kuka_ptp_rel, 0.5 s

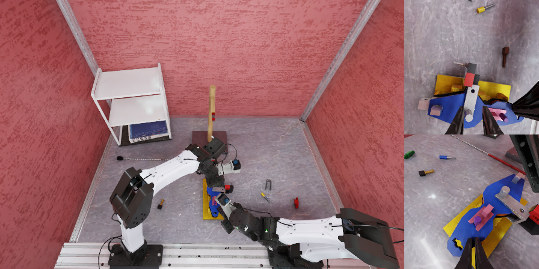R joints 73 72 21 13 23 16, 155 -21 79, 59 57 -58, 71 -71 2, 4. L joints -45 104 84 -51 19 30, 252 -24 131, -2 -45 -90, -98 -18 11, 22. Camera -116 57 901, 63 0 -77, 1 -100 1

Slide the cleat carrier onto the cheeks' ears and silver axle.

R: PTP_REL {A1 -1.23, A2 -2.47, A3 2.55, A4 -7.83, A5 -0.52, A6 -0.88}
L: PTP_REL {A1 6.76, A2 -8.97, A3 -17.67, A4 13.51, A5 11.87, A6 -12.61}
L: GRIP(7.7)
